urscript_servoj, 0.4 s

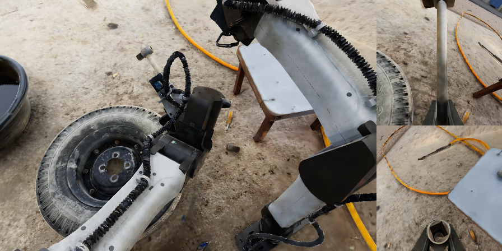R joints -1 94 107 -57 38 54, 409 -341 359, 56 -62 -55, -83 -44 -34, 21. L joints -57 104 79 -6 -40 -46, 362 -140 228, 89 -21 -40, -5 -92 39, 13. Camera 40 1 668, 47 -25 -85, -48 -88 -1
servoj([-0.0167, 1.6376, 1.8609, -0.9967, 0.6614, 0.9500]) # right
rq_move(197) # right
servoj([-1.0032, 1.8213, 1.3806, -0.0990, -0.6975, -0.8003]) # left
rq_move(219) # left

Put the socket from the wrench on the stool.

servoj([-0.3251, 1.5499, 1.4365, -0.2914, 0.5596, 0.3641]) # right
rq_move(255) # right
servoj([-0.8785, 1.7823, 1.5945, -0.9548, -0.5315, -0.8567]) # left
rq_move(255) # left
